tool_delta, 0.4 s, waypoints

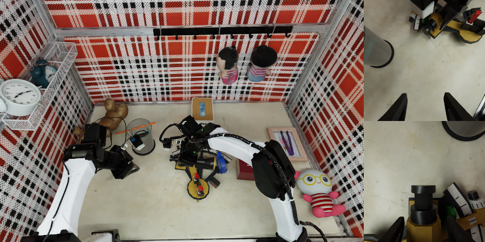R -11 810 464, -42 90 8, 15 -1 99, 55. L -189 700 379, 46 82 32, 58 -1 -82, 46. Camera 898, -1 77 64, 100 1 0

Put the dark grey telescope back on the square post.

R502500443499498501501 L500500500500500500501
